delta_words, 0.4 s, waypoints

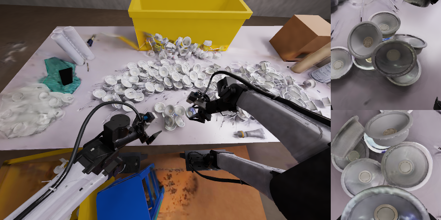R 148 454 189, -60 80 9, 33 14 93, 68. L -51 450 125, 68 55 48, 58 0 -82, 91. Camera 557, 1 91 41, 100 -1 0

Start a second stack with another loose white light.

R right 59 down 24 away 54 tipnear 5 cw 35 tipright 16 close 7 L right 5 down 1 near 6 cw 2 open 1
